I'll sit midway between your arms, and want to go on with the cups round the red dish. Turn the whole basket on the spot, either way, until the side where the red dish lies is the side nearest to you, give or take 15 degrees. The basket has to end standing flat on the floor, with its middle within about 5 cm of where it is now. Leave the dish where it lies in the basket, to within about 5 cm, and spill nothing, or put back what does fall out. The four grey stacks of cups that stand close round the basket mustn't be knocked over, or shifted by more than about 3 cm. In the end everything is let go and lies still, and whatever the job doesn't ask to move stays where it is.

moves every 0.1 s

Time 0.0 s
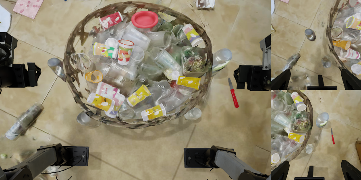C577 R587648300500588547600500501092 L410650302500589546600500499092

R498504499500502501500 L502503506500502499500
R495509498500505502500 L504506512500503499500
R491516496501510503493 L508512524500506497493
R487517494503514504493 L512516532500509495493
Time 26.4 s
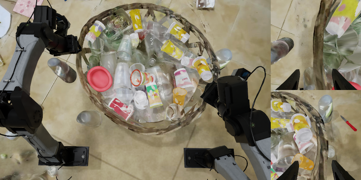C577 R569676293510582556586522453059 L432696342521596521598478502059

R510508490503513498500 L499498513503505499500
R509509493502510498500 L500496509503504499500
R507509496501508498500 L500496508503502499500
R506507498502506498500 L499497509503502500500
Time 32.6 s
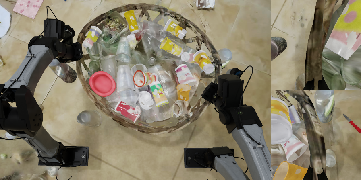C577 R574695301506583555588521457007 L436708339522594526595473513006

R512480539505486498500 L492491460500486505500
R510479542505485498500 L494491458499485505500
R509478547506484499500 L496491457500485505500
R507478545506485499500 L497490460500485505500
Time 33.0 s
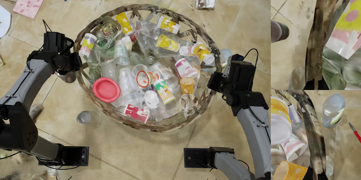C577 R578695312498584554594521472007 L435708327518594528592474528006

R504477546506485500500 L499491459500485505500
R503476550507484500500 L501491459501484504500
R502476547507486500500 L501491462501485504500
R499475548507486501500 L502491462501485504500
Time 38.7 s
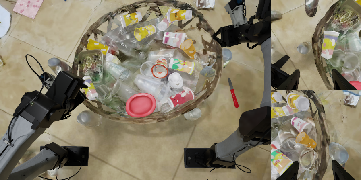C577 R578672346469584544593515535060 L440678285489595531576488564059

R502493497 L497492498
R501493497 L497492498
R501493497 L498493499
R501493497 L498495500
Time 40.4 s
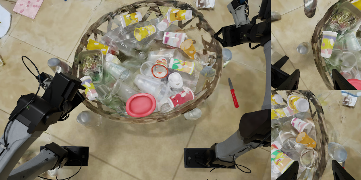C577 R578670345470584545593515533060 L440676285491594533576485563059

hold
hold
hold
hold
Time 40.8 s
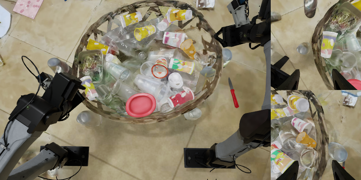C577 R578670345470584545593516533060 L440676285490594533576485563059

hold
hold
hold
hold
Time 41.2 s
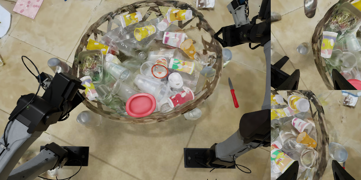C577 R578670345469584545593516534060 L440676285490594533576485563059

hold
hold
hold
hold
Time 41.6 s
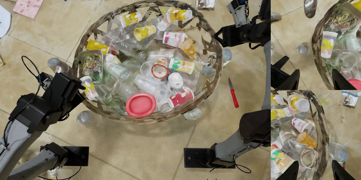C577 R578670345469584545593516534060 L440676285490594533576485563059

done
